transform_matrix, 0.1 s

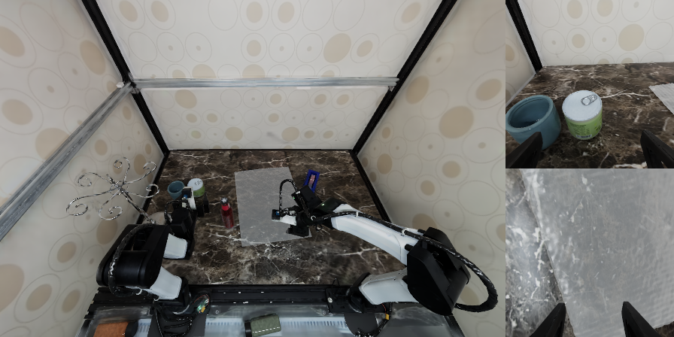R 246 -94 74, 18 35 -92, 98 -15 14, 54. L 365 310 106, 98 7 -18, 6 -100 -7, 95. Camera -57 62 796, 64 -1 -77, -1 -100 1
right matrix: 0.088 0.980 0.179 0.246 0.927 -0.146 0.346 -0.094 0.365 0.135 -0.921 0.074; gripper: 0.054
left matrix: 0.188 0.061 0.980 0.365 -0.056 -0.996 0.072 0.310 0.981 -0.068 -0.184 0.106; gripper: 0.095

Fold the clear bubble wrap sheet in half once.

right matrix: -0.089 0.996 -0.019 0.215 0.963 0.091 0.255 -0.082 0.255 0.004 -0.967 0.063; gripper: 0.050
